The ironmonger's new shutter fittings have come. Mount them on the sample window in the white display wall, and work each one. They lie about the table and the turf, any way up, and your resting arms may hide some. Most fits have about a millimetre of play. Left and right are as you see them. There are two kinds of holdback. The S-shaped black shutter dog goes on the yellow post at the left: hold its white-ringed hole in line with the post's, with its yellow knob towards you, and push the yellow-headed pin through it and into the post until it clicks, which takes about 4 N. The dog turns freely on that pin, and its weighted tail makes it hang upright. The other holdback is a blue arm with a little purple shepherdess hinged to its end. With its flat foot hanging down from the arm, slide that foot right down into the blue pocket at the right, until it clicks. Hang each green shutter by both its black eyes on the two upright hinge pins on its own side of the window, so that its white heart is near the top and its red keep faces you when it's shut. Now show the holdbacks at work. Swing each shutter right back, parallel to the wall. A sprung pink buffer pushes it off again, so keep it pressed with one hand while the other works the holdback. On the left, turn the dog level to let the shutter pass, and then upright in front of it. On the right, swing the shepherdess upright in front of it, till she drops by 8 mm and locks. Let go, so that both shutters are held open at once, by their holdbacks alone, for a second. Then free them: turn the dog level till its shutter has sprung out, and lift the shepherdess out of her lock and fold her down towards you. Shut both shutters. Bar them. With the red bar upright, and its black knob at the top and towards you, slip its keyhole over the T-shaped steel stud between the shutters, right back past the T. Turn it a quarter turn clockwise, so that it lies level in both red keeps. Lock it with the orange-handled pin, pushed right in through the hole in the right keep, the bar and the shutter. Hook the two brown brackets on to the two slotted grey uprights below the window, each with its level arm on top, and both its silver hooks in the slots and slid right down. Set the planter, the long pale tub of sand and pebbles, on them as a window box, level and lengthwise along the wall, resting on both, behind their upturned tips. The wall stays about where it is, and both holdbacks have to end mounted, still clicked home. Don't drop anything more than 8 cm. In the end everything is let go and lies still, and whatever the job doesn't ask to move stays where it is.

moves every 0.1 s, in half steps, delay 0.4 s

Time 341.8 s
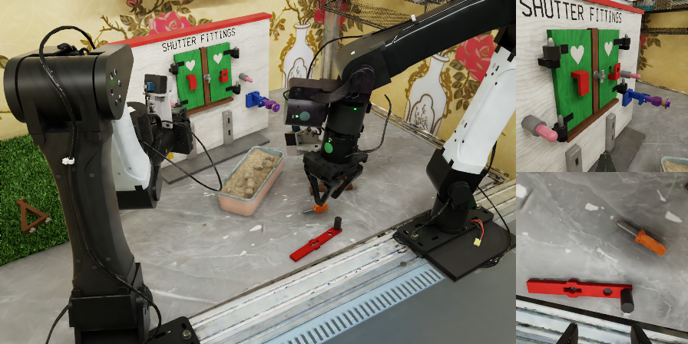C534 R531616400490600500576507564037 L465588438529493596596500471000

R492494500
R493496501
R493496501
R494496500
R494498500
R494498500
R496498501
R496498501
R496498501
R494498500
R494498500
R494498500
R497498500
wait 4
R524504499499500493500 L501492499503502500500
R548510495498500483500 L504484496506502500500
R551510496499500482500 L504484496506502500500
R564514494498502477500 L504478493508502500500
R569516495496502476500 L504472493510504499500
R574518493496502473500 L506470492511504500500
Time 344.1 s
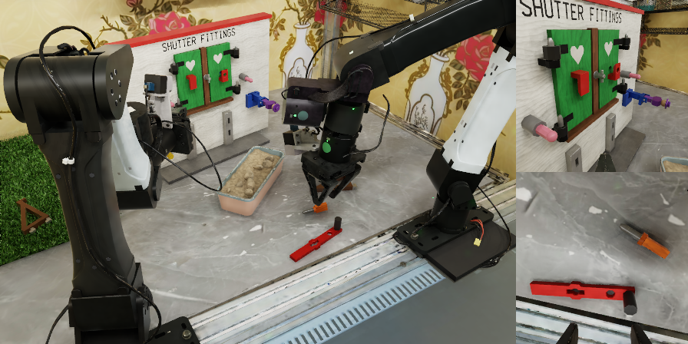C534 R530616400490600500576508564037 L465588438529493596596500471000

R564514492496502479500 L506470494511504500500
R538508494496502487500 L504478496508502500500
R521504496497502494500 L503484497506502500500
R510502496499502499500 L501488499
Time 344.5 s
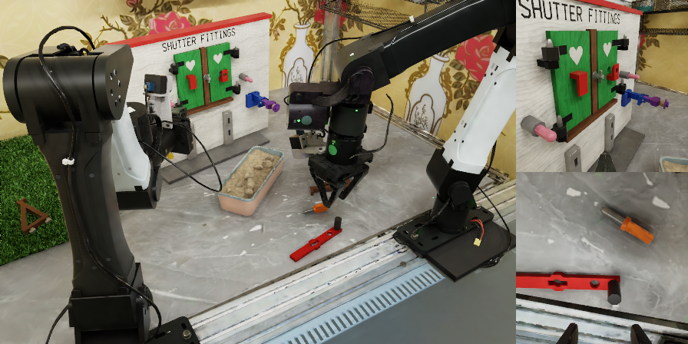C534 R536617400498600500577502564037 L465588437529493595596500471000

R503500497499502501500 L501490499
R497500497498502504500 L500492500503500500500
R492498497 L499494501
R490498498500500506500 L499496501
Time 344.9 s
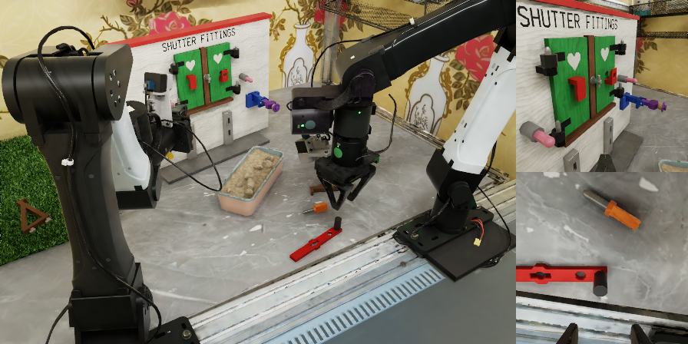C534 R539618400502600499577499564037 L465587437530491595595500470000

R493498498 L499494501
R496498498 L499494501
L499494501
L499494501
L499496501
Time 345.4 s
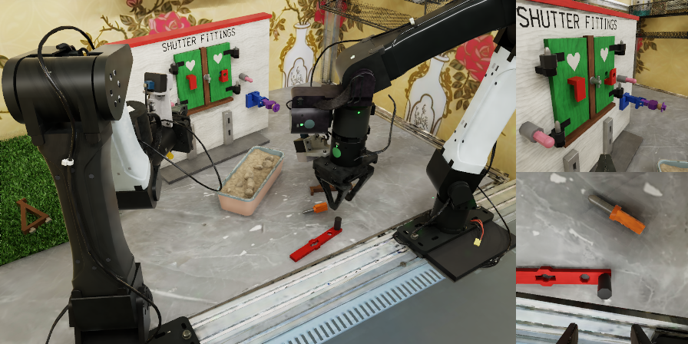C534 R538618400500600499577500564037 L465587437530491595595500470000

L499496501
L499494501
L499496501
L499496501
L499496501
L499496501
L499496501
L499496501
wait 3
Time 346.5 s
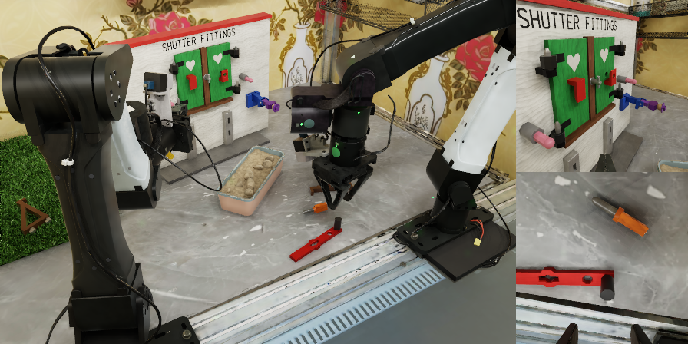C534 R537618400499600499577501564037 L465586437530491595595501470000

R504520502
R506538503500502500500
R506542503
R508548503
R504546504
R504542504
R507542504
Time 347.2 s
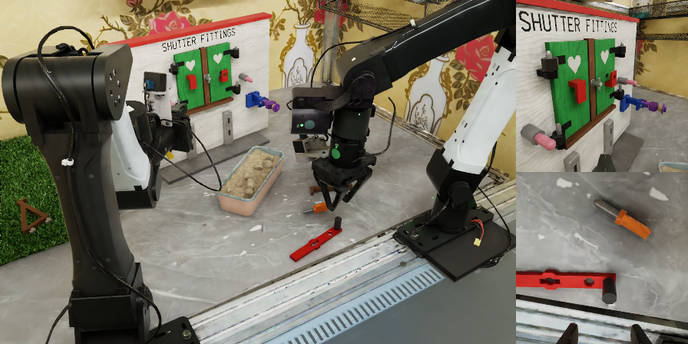C534 R537619400498600499577502564037 L465586437530490595595501470000

R506538503
R508538503
R508538503500502494500
R508538503500502494500
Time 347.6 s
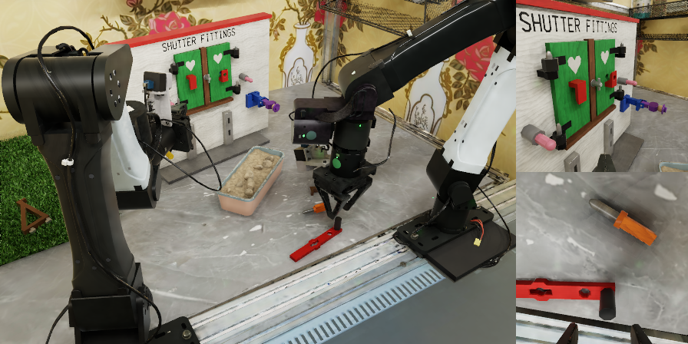C534 R537624400497600499577503564037 L465586437530490595595501470000

R510538502500502494500
R511534503500500494500
R511526503500500494500
R511522503500500494500
